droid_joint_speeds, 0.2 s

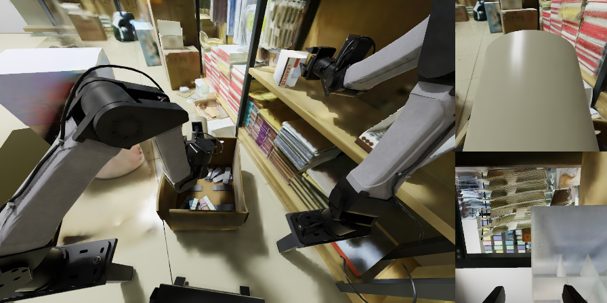R joints -17 105 61 44 -23 89, 531 -413 108, 100 8 -1, -1 1 -100, 49. L joints -55 144 55 74 -55 -13, 381 20 -149, 99 1 -15, 1 -100 -1, 85. Camera -68 2 277, 64 -16 -75, -15 -98 8

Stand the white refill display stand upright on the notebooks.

[-0.02, 0.08, 0.13, -0.03, -0.03, -0.01, 0.46, 0.00, 0.00, 0.00, 0.00, 0.00, 0.00, 0.52]
